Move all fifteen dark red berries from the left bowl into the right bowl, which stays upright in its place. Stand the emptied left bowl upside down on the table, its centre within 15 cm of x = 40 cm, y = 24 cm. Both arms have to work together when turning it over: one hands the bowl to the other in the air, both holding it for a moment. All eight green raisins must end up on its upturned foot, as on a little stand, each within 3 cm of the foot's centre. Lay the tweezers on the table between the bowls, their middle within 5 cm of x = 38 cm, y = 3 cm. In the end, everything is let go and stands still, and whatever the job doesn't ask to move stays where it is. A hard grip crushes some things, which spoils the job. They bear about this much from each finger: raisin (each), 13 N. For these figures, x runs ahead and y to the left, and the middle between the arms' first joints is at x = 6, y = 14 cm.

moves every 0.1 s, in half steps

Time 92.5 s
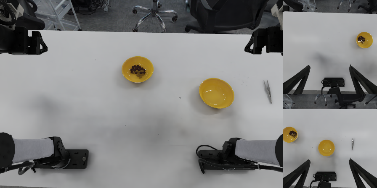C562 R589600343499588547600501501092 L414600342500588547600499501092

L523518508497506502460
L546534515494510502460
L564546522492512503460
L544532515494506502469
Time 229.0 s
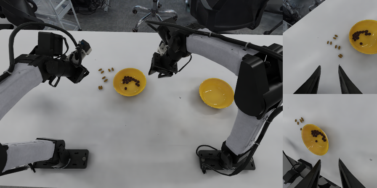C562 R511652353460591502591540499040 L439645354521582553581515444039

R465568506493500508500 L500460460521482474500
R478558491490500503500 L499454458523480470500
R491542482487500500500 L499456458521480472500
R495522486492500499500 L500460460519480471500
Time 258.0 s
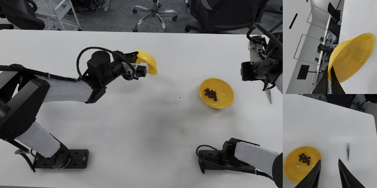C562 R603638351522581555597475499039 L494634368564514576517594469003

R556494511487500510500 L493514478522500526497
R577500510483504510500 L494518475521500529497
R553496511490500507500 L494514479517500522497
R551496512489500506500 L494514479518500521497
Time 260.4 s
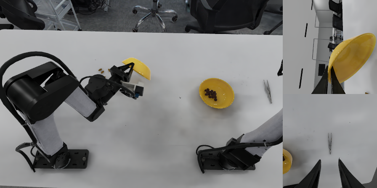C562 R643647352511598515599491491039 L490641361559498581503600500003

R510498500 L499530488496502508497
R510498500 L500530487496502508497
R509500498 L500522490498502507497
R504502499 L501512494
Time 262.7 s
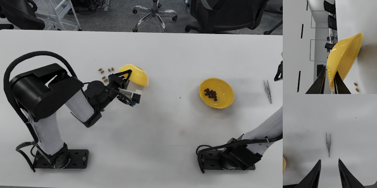C562 R646657351506600506599495491039 L486650355560508580495600494018

R506494501 L480488473492500506518
R504494502 L481474474495500504513
R504494502 L482478476494500505518
R504494502 L483486478490500507513
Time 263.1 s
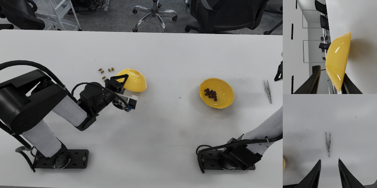C562 R646657351506600506599495491039 L482655350558523578486597482043

R504494502 L486492481489500508518
R502494503 L488492484487500510512
R501494502 L491498492484500512522
R501494502 L499494498484500512517
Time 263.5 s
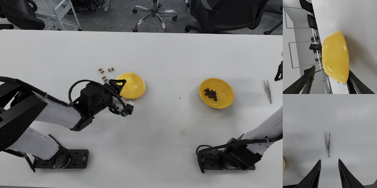C562 R647657351507600506599494491039 L478663344553544572473590465070

R500494500 L510484513487500510525
R500494500 L518472524490500507518
R500494500 L519472526495500504509
R500494500 L518476524497500502500
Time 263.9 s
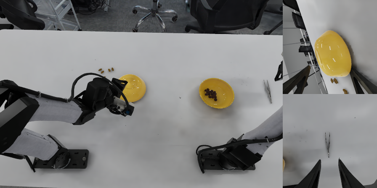C562 R647657351507600506599494491039 L478668343548559565464580452091

R500494500 L514484519497500502500
R500496500 L513492518497500502500
R500496500 L504490505
R500496500 L494490492
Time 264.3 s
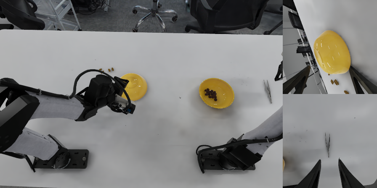C562 R647657351507600506599494491039 L478669345547562563463578450091

R500496500 L484490479
R500496500 L477490470
L475490466
L477490470
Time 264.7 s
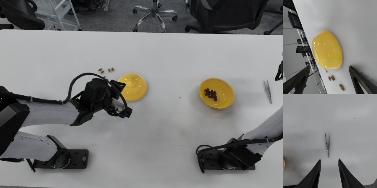C562 R647656351507600507599494491039 L475669340546563563462578450091

L482488476
L484488479
L487488482
L488488487
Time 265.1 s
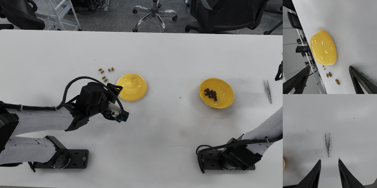C562 R647656351507600507599494491039 L472669336546563562462578450091

L489488488
L490488487
L490488487
L492488493
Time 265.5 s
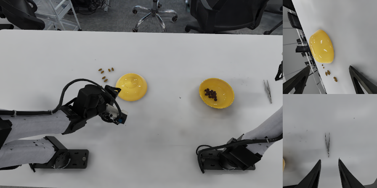C562 R647656351507600507599494491039 L471669334546563562462578450091

L498488497
L500488500
L500488500
L498488501
L500488500
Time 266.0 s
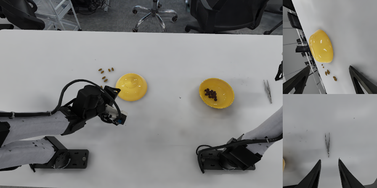C562 R647656351507600507599494491039 L470669333546563562462578450091

L501488502
L501488504
L501492504
L502494503
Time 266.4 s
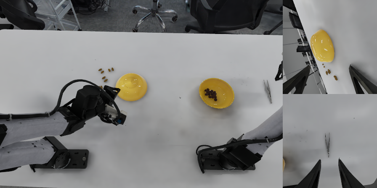C562 R647656351507600507599494491039 L470668333547562563463578450091

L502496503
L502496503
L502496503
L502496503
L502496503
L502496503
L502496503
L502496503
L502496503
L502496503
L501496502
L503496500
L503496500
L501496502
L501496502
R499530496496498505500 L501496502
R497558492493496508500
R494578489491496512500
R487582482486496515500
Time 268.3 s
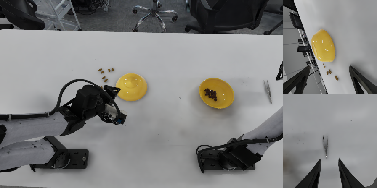C562 R649657352509599509599492492039 L470667334547562563463579451091

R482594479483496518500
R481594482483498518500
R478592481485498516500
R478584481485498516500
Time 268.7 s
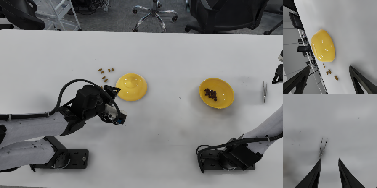C562 R649664352506600506600494493039 L470667334547562563463579451091

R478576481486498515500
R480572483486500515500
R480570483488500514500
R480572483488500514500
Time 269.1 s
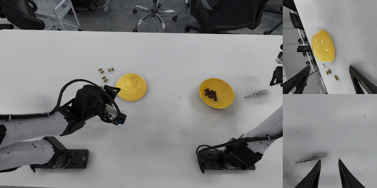C562 R649668352505600504600495493039 L470667334547562563463579451091

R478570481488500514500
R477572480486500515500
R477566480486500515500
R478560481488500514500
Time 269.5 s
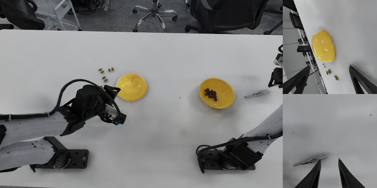C562 R649670352504600503600497493039 L470667334547562563463579451091

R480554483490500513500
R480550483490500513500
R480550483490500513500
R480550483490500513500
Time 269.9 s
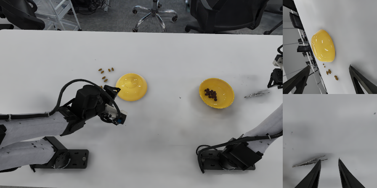C562 R649672351503600502600497493039 L470667334547562563463579451091

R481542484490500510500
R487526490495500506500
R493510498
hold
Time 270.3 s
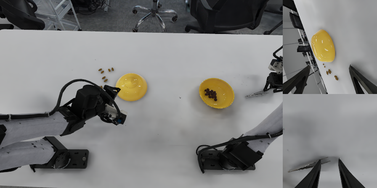C562 R646677349499600498600501494039 L470667334547562563463579451091

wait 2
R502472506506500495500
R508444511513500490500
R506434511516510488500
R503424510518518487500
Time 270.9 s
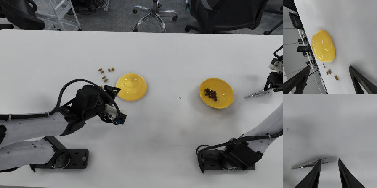C562 R646675349500600500600500493039 L470667334547562563463579451091

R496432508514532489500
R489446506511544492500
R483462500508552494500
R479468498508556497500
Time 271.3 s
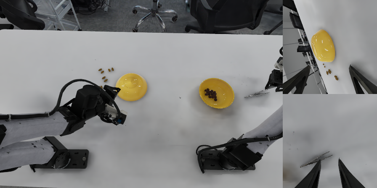C562 R644672348501600502596499473039 L470667334547562563463579451091

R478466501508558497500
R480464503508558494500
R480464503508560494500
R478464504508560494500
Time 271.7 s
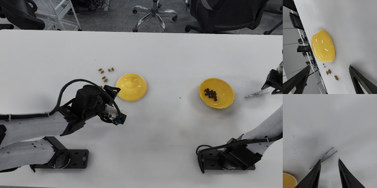C562 R640672346500600501586500449039 L470667334547562563463579451091

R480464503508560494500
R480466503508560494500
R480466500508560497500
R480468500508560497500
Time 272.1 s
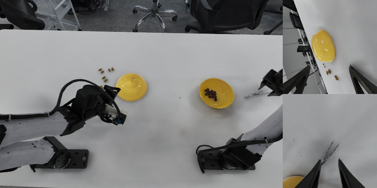C562 R636672344499600500568501427039 L470667334547562563463579451091

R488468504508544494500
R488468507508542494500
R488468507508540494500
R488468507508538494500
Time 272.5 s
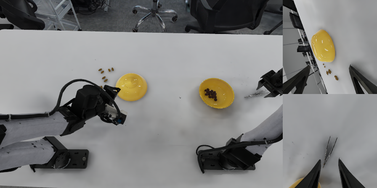C562 R633672343499600500552501415039 L470667334547562563463579451091

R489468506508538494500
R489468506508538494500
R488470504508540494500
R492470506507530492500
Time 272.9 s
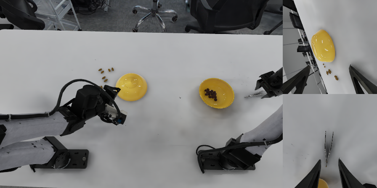C562 R630672343498600501539501408039 L470667334547562563463579451091

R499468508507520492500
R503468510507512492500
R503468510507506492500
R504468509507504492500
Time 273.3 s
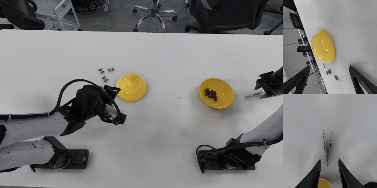C562 R630672342498600501532501405039 L470667334547562563463579451091

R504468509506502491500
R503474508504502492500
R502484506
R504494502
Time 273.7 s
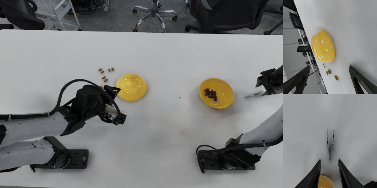C562 R629669344500600504531504405039 L470667334547562563463579451091

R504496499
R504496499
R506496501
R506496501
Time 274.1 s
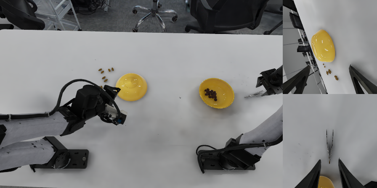C562 R630669344501600503530503405039 L470667334547562563463579451091

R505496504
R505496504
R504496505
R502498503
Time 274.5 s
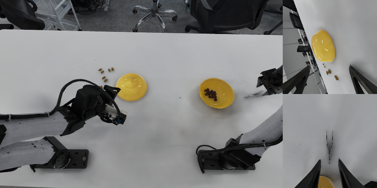C562 R630669344502600503530503405039 L470667334547562563463579451091

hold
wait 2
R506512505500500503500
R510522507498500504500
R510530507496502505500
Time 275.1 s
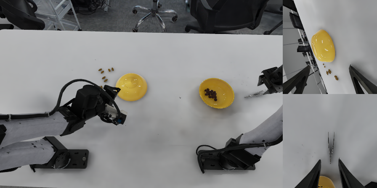C562 R631668345503600505531504405039 L470667334547562563463579451091

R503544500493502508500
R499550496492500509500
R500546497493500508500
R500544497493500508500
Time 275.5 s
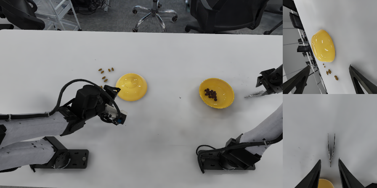C562 R631671345501600502530502405039 L470667334547562563463579451091

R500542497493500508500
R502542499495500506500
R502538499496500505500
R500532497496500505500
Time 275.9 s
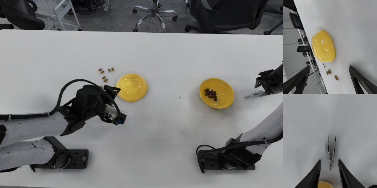C562 R631673346500600501530501405039 L470667334547562563463579451091

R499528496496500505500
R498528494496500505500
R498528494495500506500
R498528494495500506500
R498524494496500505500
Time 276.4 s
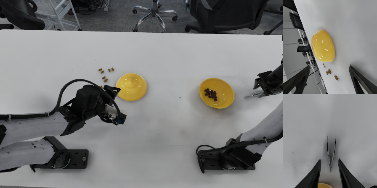C562 R631676345499600500530500405039 L470667334547562563463579451091

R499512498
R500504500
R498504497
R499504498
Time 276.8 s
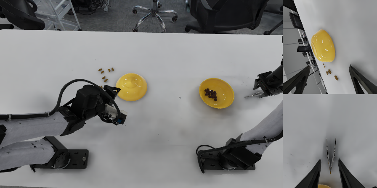C562 R631677345498600499530500405039 L470667334547562563463579451091

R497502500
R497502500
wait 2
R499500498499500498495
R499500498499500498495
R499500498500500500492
